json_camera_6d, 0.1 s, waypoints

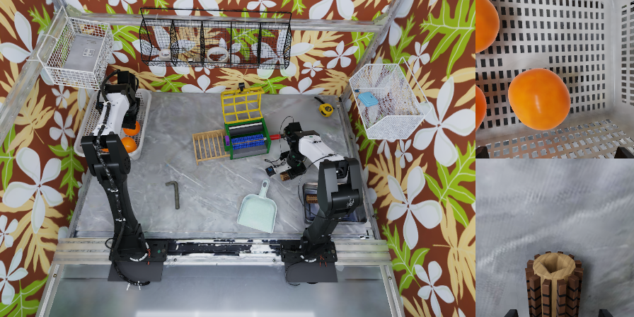R 212 55 1052, -2 48 87, -36 -82 45, 52. L -450 -171 1064, -36 17 92, 7 -97 21, 85. Camera 981, 2 -49 -87
{"right": {"position": [0.212, 0.055, 1.052], "rotation": [-0.934, 0.303, -0.187, -0.356, -0.821, 0.447], "gripper": 0.052}, "left": {"position": [-0.450, -0.171, 1.064], "rotation": [-0.930, -0.140, -0.338, 0.070, -0.975, 0.212], "gripper": 0.085}}

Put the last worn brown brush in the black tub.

{"right": {"position": [0.213, 0.064, 1.062], "rotation": [-0.939, 0.294, -0.178, -0.343, -0.824, 0.450], "gripper": 0.053}, "left": {"position": [-0.450, -0.172, 1.064], "rotation": [-0.930, -0.143, -0.338, 0.073, -0.975, 0.212], "gripper": 0.086}}
